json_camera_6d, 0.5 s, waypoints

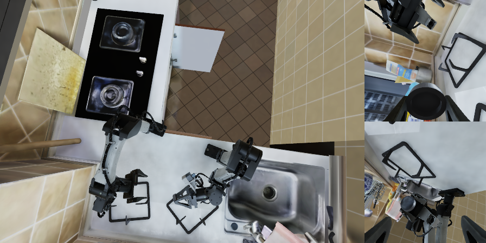R -176 305 832, 68 31 66, -5 -88 47, 91. L -23 367 845, -99 17 -1, -3 -13 99, 47. Camera 1070, 0 -15 -99
{"right": {"position": [-0.176, 0.305, 0.832], "rotation": [-0.728, 0.356, 0.585, -0.053, -0.881, 0.470], "gripper": 0.091}, "left": {"position": [-0.023, 0.367, 0.845], "rotation": [-0.170, -0.976, -0.134, -0.030, -0.131, 0.991], "gripper": 0.047}}

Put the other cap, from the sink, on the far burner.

{"right": {"position": [-0.175, 0.302, 0.835], "rotation": [-0.718, 0.347, 0.603, -0.049, -0.890, 0.454], "gripper": 0.091}, "left": {"position": [-0.084, 0.324, 0.823], "rotation": [0.037, -0.946, 0.321, -0.063, 0.318, 0.946], "gripper": 0.004}}
